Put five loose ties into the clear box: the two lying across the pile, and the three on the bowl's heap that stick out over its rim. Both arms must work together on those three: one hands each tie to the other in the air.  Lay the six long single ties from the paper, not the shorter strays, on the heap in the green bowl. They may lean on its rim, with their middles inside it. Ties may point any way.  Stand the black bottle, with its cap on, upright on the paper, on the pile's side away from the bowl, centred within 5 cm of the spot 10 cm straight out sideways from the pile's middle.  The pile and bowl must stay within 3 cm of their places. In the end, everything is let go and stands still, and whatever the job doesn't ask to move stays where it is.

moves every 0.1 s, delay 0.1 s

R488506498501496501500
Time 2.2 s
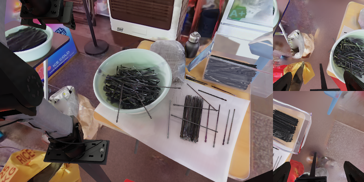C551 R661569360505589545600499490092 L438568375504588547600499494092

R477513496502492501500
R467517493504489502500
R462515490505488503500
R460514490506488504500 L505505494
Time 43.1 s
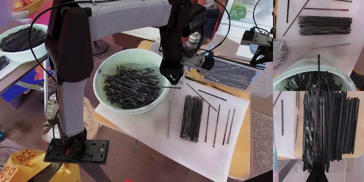C551 R614616380470594515545500589002 L530606349520598494470500405026

L499502499
L499502499
L499502499
L499502499
L499502499
L499502499
L499502499
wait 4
R500498500500500500516 L502511499
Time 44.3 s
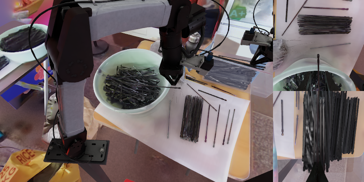C551 R614616380470594515545500589002 L529607349519598494470500405026

R500498500500500500516 L504523498
R499485499500500500511 L506528497
R499473497 L507527496
R491460498499499502500 L506516496
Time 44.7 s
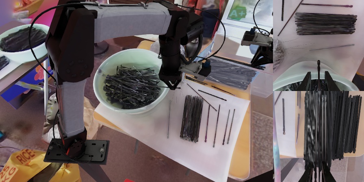C551 R614615379470595512545503589017 L530614349519598494470500405026

R483454498498499505500 L504507497
R473458496497499508500 L505500498
R466467493494498510500 L504500498
R460477489493498510500 L504500498500500499474
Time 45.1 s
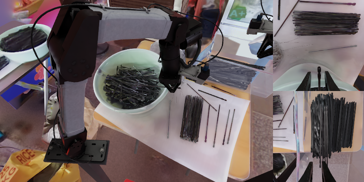C551 R613604378469595509546506589017 L530617349519598493470499405026

R458481489493498510500 L504500498500500500474
R457484486492498510500 L503500498500500500493
R457485486491498511500 L503500498
R458488485490498512500 L503500498
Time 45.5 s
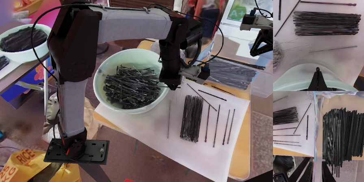C551 R601599374462592500543518589017 L530617350519598493470499404003

R458489485489499512500 L503500498
R457489484489498512506 L503485498
R456489483489498512506 L502470498
R456489483489498512505 L508461500502500498498
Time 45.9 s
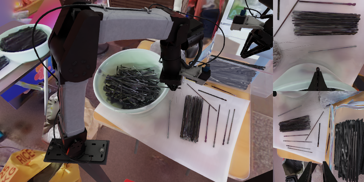C551 R592598371455589491540529587020 L530617349518598493470499405003

R457489482489498512500 L514457503504499495498
R457490482489499511500 L517467502512498496498
R457490482489499511500 L516478501518496497498
R457489483489499511500 L516485502524494498498
